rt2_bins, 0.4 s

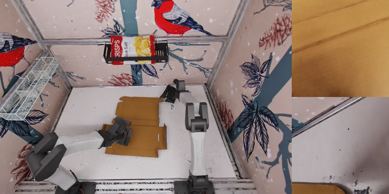R 579 -193 29, 61 47 -64, -7 -77 -64, 53. L 267 78 15, 55 -26 -79, -43 -90 1, 60. Camera -127 -76 887, 65 1 -76, 0 -100 -2

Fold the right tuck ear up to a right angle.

0 129 130 128 128 128 128 68 128 128 128 128 128 128 49
